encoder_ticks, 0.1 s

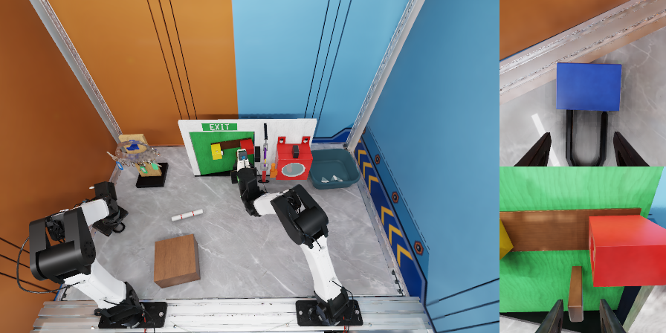R joints 34 126 72 47 25 5, 529 -27 136, 98 17 -13, 17 -99 -2, 35. L joints 20 98 51 -22 -19 -41, 307 482 29, 19 43 -88, 91 -42 -1, 61. Camera -123 -69 888, 64 0 -77, -1 -100 -1
2436,3486,2865,2587,2328,2103,35,2277,3160,2626,1793,1828,1579,61

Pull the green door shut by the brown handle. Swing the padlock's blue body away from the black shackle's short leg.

2432,3513,2897,2561,2307,2096,35,2283,3189,2618,1836,1847,1597,62
